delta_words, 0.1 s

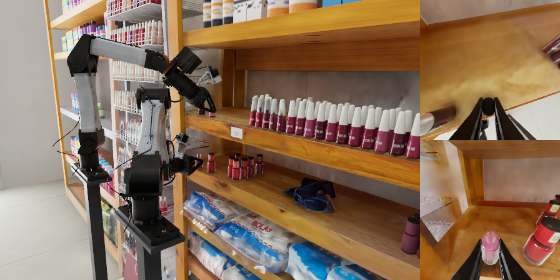R -47 353 1125, 74 7 67, 68 -2 -74, 28. L 6 140 1058, 70 65 28, 36 1 -93, 21. Camera 379, 0 23 97, 100 0 0

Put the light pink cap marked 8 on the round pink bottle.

R left 10 up 11 near 10 tipaway 0 close 13 L left 12 up 18 near 5 tipaway 0 close 14
